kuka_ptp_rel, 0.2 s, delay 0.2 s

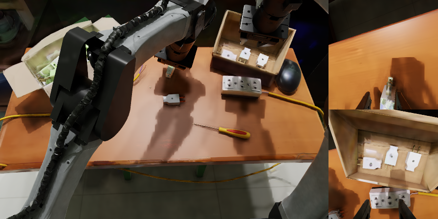R joints 0 113 100 -62 2 15, 438 -238 131, 26 -4 -97, -26 -97 -3, 39. L joints -35 143 126 -61 -16 -16, 460 -41 28, 32 11 -94, -27 -94 -20, 35. Camera 28 3 564, 46 -3 -89, -4 -100 1

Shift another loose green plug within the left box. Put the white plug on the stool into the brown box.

R: GRIP(38.9)
L: PTP_REL {A1 -0.12, A2 -1.78, A3 2.96, A4 -4.70, A5 0.20, A6 -1.00}
L: GRIP(35.8)
